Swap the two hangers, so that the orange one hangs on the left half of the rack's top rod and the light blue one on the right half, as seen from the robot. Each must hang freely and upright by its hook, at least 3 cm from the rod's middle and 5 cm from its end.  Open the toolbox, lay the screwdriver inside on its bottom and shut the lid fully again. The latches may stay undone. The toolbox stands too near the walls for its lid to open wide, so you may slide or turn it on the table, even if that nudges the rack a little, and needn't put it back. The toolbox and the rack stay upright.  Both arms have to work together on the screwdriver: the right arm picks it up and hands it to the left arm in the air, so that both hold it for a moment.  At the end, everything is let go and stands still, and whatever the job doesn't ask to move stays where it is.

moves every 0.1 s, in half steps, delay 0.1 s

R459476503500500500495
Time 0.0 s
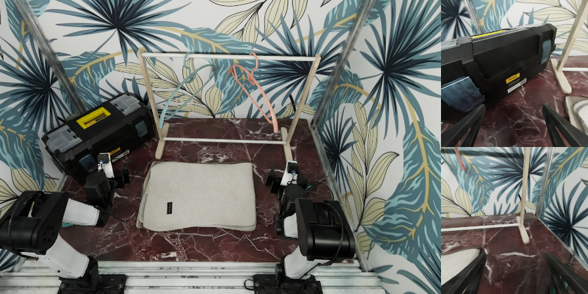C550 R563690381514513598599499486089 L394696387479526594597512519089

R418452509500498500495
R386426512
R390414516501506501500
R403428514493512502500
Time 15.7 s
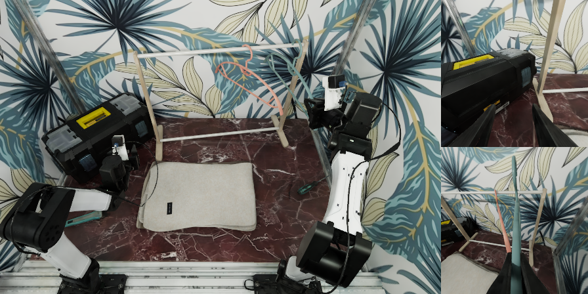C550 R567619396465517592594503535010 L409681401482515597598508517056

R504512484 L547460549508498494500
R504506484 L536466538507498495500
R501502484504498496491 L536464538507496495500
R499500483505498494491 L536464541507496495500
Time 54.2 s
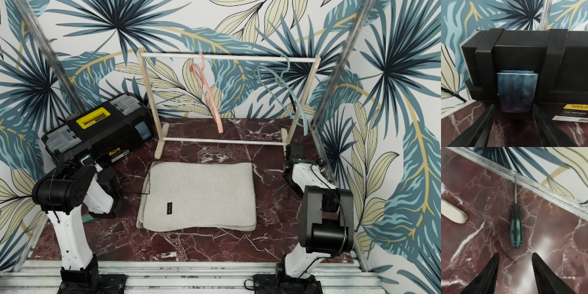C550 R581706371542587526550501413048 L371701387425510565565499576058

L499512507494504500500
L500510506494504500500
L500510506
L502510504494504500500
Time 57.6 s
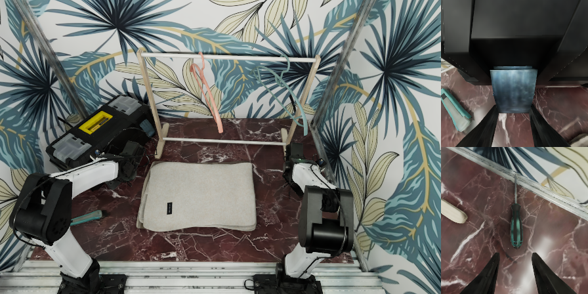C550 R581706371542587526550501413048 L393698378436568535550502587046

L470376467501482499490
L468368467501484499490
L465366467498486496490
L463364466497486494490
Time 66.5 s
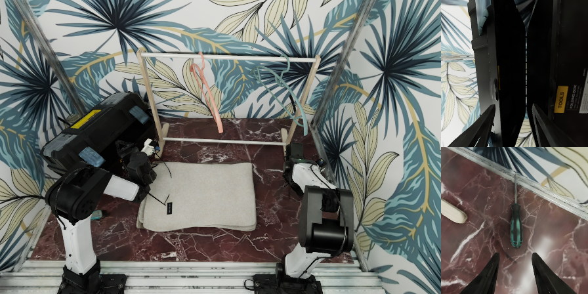C550 R581706371542587526550501413048 L403682399429501571499600498057

R506508503 L496500507501500499460
R511516502500498500500 L491504516500500497460
R516524504 L472506534500500497467
R517530505 L454510550497500497488
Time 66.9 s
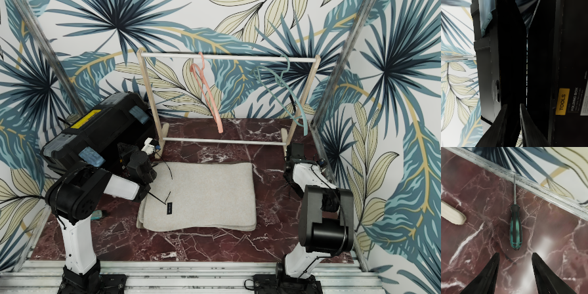C550 R582707371543587525549501413048 L403681401430500571500600499015

R513530509 L433516561496500499495
R512528514501494501500 L429524565494500500500
R506520514501494501500 L452530549492502500500
R505520515501494501500 L479524529493504502500
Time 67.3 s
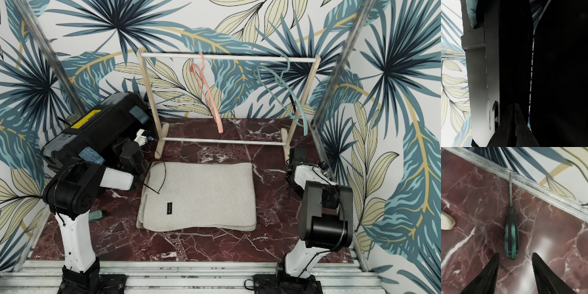C550 R585711371543587524549500413048 L392680410428500570501600501003

R506524514501494501500 L495510514496504504500
R509528514503494503500 L496480504505502510500
R510532512 L497452500511502515500
R508530515 L494422497518500519500
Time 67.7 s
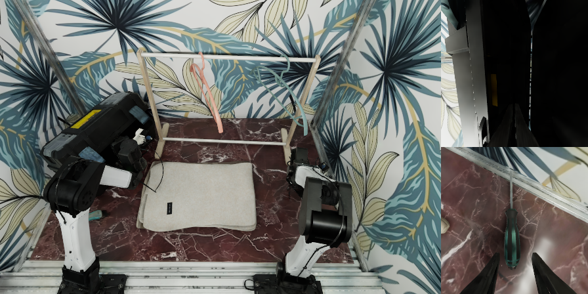C550 R587715371543587524550499413048 L392681411429500571498600498002

R508530518 L493394493526500522500
R505520515 L494402492528500517500
R500512511 L491414492526500510500
R498506509 L491428492526500505500
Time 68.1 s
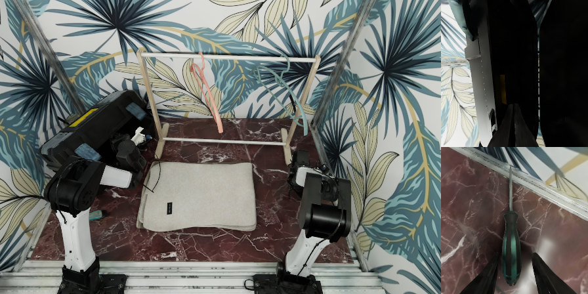C550 R588718373543587524550500413048 L393675411431493572489599499002

R496504507 L491436492524500500500
R497506506 L491438492524500500500
R496506504 L490440493525500499500
R497506503 L490440493525500499500
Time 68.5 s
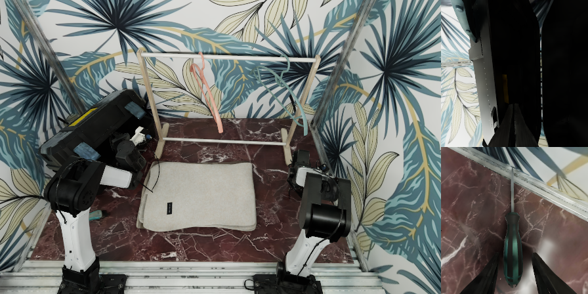C550 R588718373542587526551501414048 L393674411431492572488599499002

R499504501 L490440493525500499500
L491444492524500498500
L493450493522500496500
L494456492520500496500
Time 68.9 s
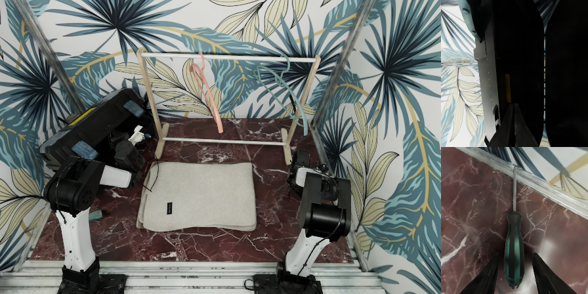C550 R588719374541587526552501414048 L392672411431489572487599503002

L495462493517500496500
L496466496511500497500
L497472497508500497500
L492468503
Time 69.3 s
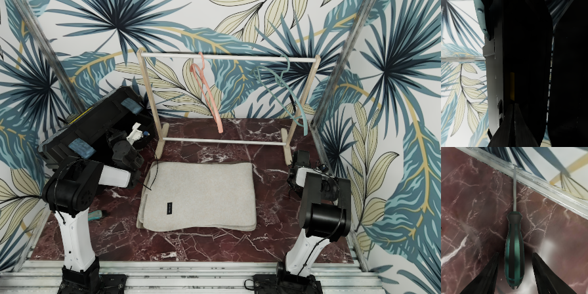C550 R588719374541587526552501414048 L391668411431486571488599508002

L488466508
L481460512
L479460514
L479462516500502500500
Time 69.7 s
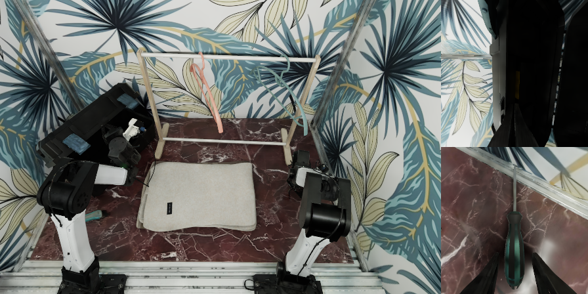C550 R588719374541587526552501414048 L388662411430484570488599511002

L480468519
L478470521
L478470521
L477468522
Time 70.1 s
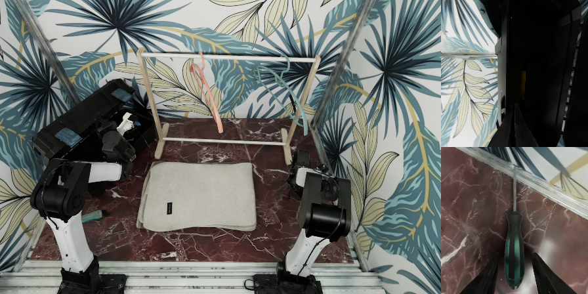C550 R588719374541587526552501414048 L384658413430483569487599511002

L477466522
L480468519
L485470516
L495478512
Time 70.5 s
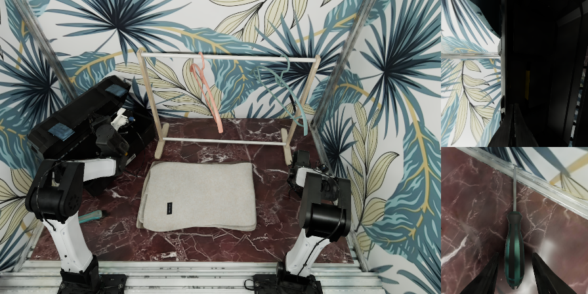C550 R588719374541587526552501414048 L379654416430484570487599509002

L502480510
L505508507504504496500
L505528507503504494500
L505540507501504493500
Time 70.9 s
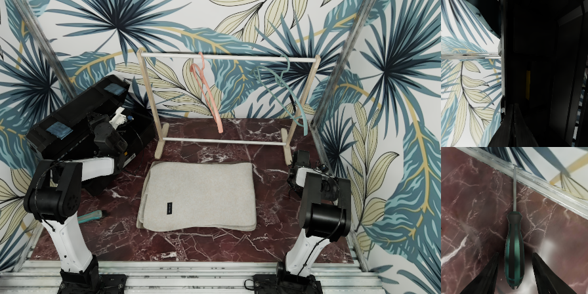C550 R588719374541587526552501414048 L379654416430485570487599508002

L505552507500504494500
L505564507497504494500
L505570507497502494500
L503578508493502493500
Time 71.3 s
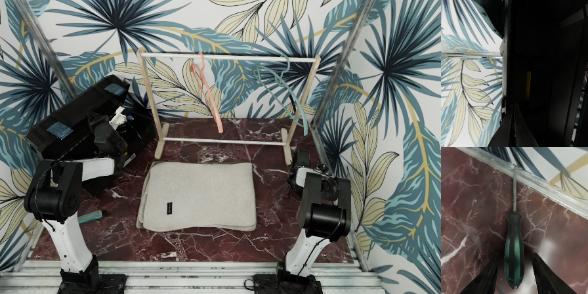C550 R588719374541587526552501414048 L379654416431483570488599513002

L502584507488500495500
L502590507486500495500
L502596507483500495500
L502602510481500494500
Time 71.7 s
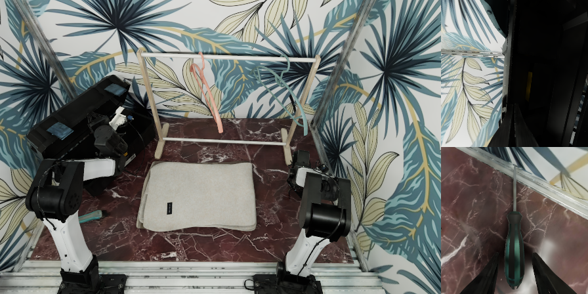C550 R588719374541587526552501414048 L379654416431481570489598516002

L502602510480500495500
L502602510477500495500
L502602510477500495500
L502600513476500497500
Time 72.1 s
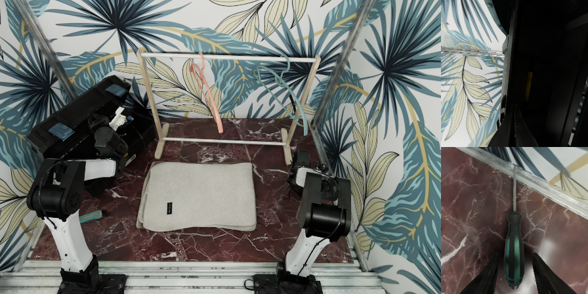C550 R588719374541587526552501414048 L379654415431480569490598518002

L502600513476500497500
L502598513474500495500
L502598513474500495500
L502594513473500497500
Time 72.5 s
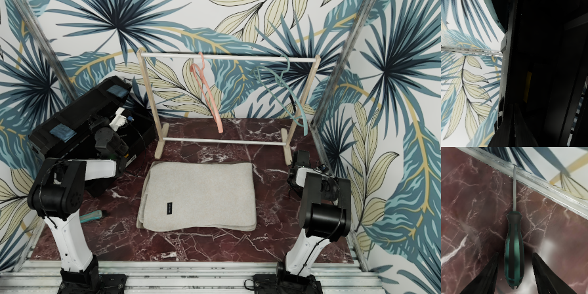C550 R588719374541587526552501414048 L379656415431480569491598519002

L502580510476498500500
L502562507479498499500
L500538503483498501500
L500518500489498500500
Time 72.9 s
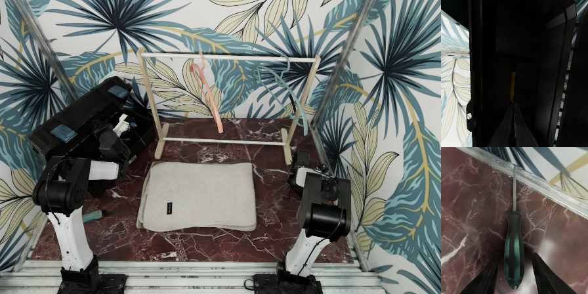C550 R588719374541587526552501414048 L379665416431486571492599511002

L500506500
hold
L501496499
L500494500
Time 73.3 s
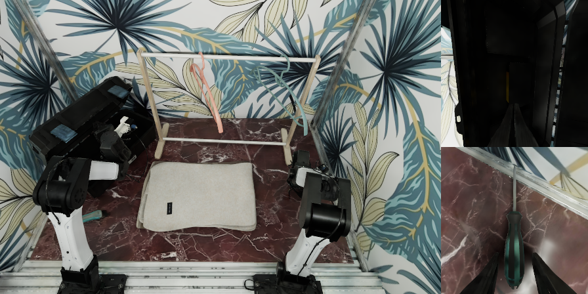C550 R588719374541587526552501414048 L379667417430490571492599506002

L500492500
L500492500
L500492500
L500492500
L500492500
L501492499
L500492500
L500492500
L499492499
L500492500
R500500500500502500460 L520496478503500500540
R500500500500500500460 L542500457503500500540
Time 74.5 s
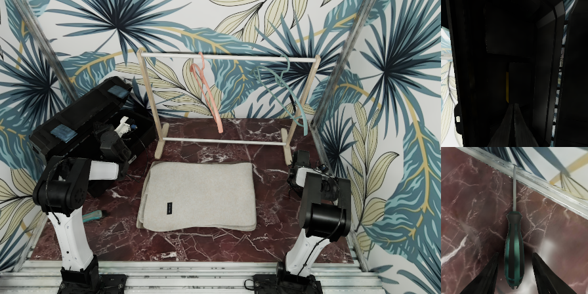C550 R588719374541587526552501414030 L379668416430490571492599506019

R500500500500500500471 L550502446501500499538
R499500501501500499474 L560496438497498486518
R499500501501500499474 L557490435495496473509
R500500500500500500474 L536492449496494475500
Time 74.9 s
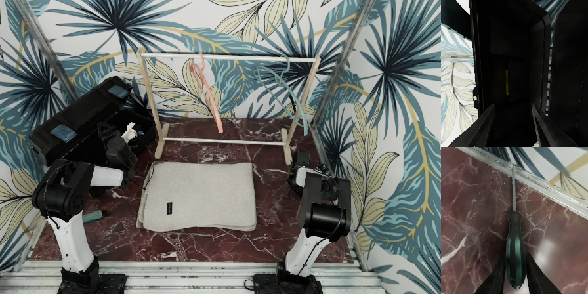C550 R588719373541587526552501414027 L389667408431494572496600504058

L528506458489492468500
L523532467477492463500
R499470501 L527540465469492457500
R499440501 L534526463473492453500
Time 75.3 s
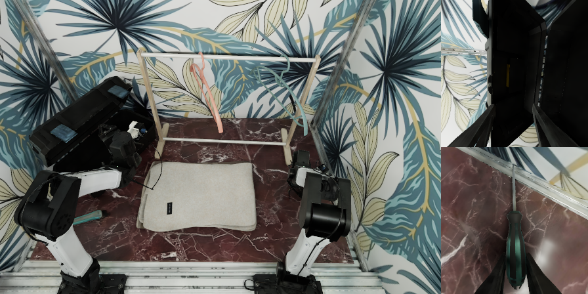C550 R588719373541587526552501414027 L394665403430509570513599500058

R499438501 L524526468479492464500
R476426500509498502490 L518538462475492468500
R452426493513496509490 L517546458472492469500
R443434491513494512490 L521534462473494470500
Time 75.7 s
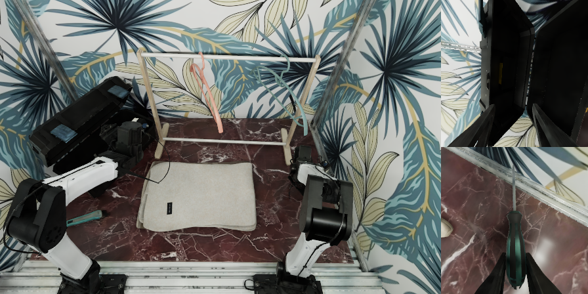C550 R586711373541588526551501414027 L399666399431527567530595493058

R425448493516490518490 L528520463479496467500
R413464491517490523490 L528520461479496467500
R399476486517488529490 L531522458477496468500
R417486484512490525490 L524520465482496475500
